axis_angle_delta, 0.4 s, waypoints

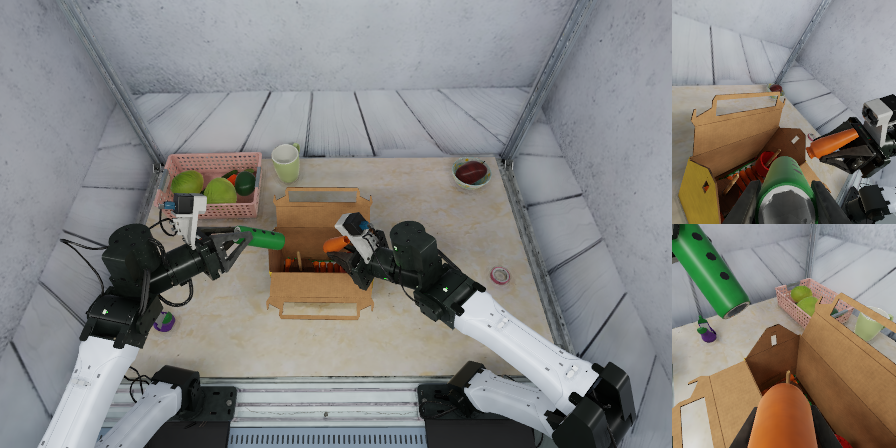R 240 -27 286, 48 81 -33, 86 -51 -1, 29. L 234 146 354, 61 -77 -18, -62 -61 50, 35. Camera -140 -36 950, 55 1 -83, 0 -100 -2

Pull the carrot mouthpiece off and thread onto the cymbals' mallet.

right position: 2.1 1.6 -3.1; rotation: -0.89 0.29 0.35 20.6; gripper: 0.0
left position: -0.1 3.1 -1.8; rotation: 0.99 -0.04 -0.09 23.2; gripper: 0.0
